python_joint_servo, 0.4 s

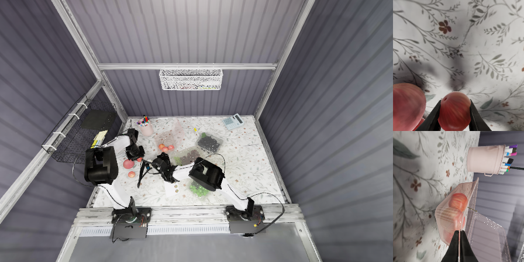R joints 65 137 86 24 45 -71, 351 177 60, 90 27 -34, 32 11 94, 4. L joints 4 105 68 -50 -1 -24, 332 337 39, 5 3 -100, 48 -88 0, 33. Camera -129 -41 889, 63 -1 -78, -2 -100 0
right.servo_j([1.134, 2.388, 1.494, 0.420, 0.784, -1.243])
right.gripper.move(0.004)
left.servo_j([0.073, 1.831, 1.190, -0.880, -0.015, -0.416])
left.gripper.move(0.033)

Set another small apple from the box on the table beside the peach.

right.gripper.move(0.000)
left.servo_j([0.073, 1.840, 1.169, -0.832, -0.023, -0.434])
left.gripper.move(0.029)
